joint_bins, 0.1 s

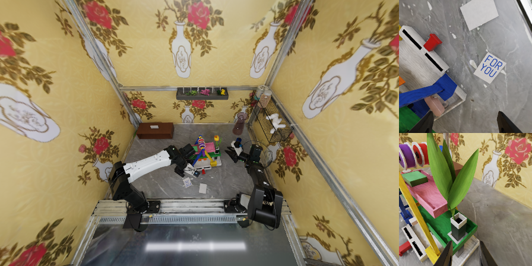R joints -17 68 32 2 -64 -34, 307 -245 196, 62 74 -24, 77 -63 5, 30. L joints -53 94 76 -62 4 71, 188 32 142, 6 -19 -98, -82 55 -16, 69. Camera -134 -53 893, 65 0 -76, 0 -100 -1

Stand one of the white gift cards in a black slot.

128 128 128 128 128 128 82 121 131 124 132 121 133 189
